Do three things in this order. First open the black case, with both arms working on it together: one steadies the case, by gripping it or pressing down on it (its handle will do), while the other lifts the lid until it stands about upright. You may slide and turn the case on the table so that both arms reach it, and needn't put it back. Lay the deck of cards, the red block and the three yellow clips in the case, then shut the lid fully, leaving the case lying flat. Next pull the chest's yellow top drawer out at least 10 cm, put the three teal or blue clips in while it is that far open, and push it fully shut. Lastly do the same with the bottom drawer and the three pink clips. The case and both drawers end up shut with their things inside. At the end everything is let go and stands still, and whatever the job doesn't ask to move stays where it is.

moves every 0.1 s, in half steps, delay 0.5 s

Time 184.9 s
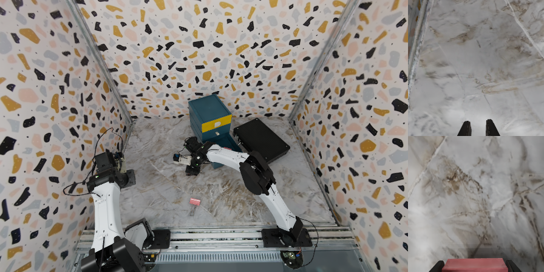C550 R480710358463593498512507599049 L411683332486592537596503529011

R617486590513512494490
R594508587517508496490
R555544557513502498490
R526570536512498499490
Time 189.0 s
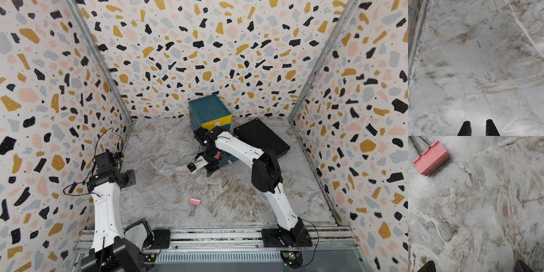C550 R501695349484596479438507578065 L411683332486592537596503529011

R501490487495484503500
R505484497495494503500
R508488494493498500500
R508488494493502497500
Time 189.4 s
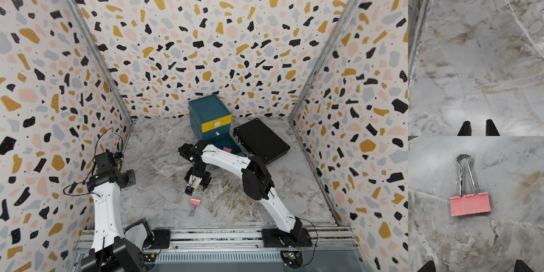C550 R492701331494596473407504536065 L411683332486592537596503529011

R508488494493502497500
R508488494494502499500
R507492496494502499500
R505496497
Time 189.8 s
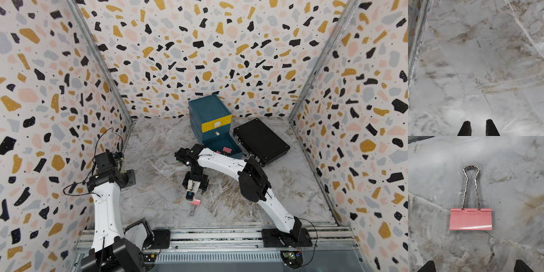C550 R489704327496596472402503522065 L411683332486592537596503529011

R501496497
hold
hold
hold
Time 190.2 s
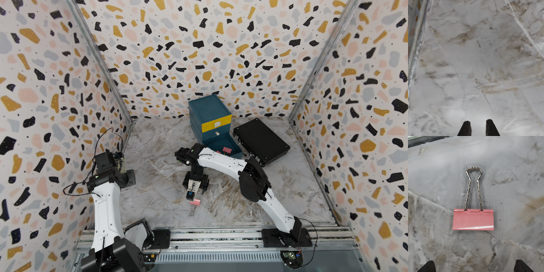C550 R490703327497596471402503521065 L411683332486592537596503529011

hold
hold
R477516501507502510510
R455530504510504519510
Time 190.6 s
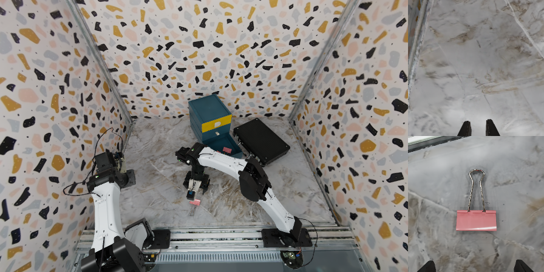C550 R491702326497595470402504522065 L411683332486592537596503529011

R458558487508504516505
R468570473507504510500
R487560463501502502500
R503546465498502497500
R501522480
R499510491
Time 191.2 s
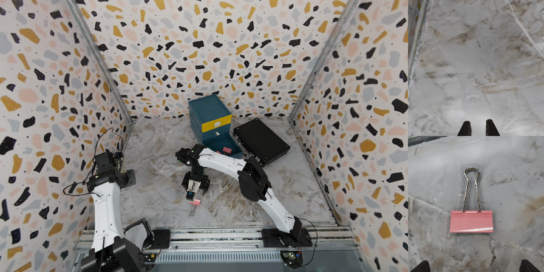C550 R489706326495595470403502523074 L411683332486592537596503529011

R494500499502504503500
R493498500503504505500
R494498499
R496498498
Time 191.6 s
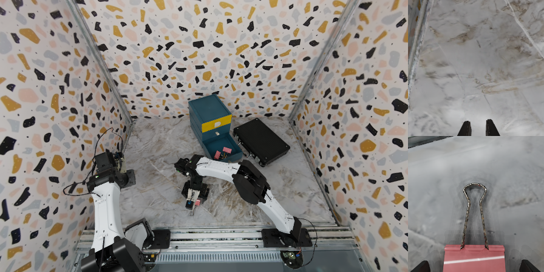C550 R489716320498595469403505522074 L411683332486592537596503529011

R496492501
R495490503
R495490503
R497490502
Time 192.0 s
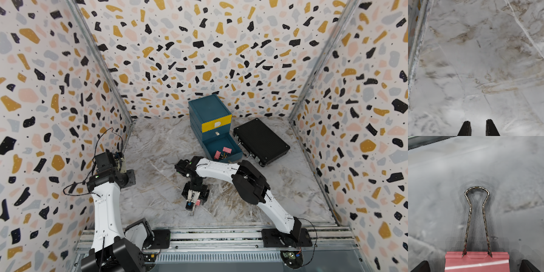C550 R489718319498595469403506523074 L411683332486592537596503529011

R498492501
R500496500
R503500501
hold
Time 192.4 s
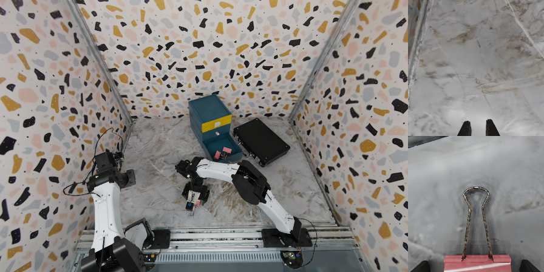C550 R489718319497595469403505524074 L411683332486592537596503529011

hold
hold
hold
R502500499501498497460
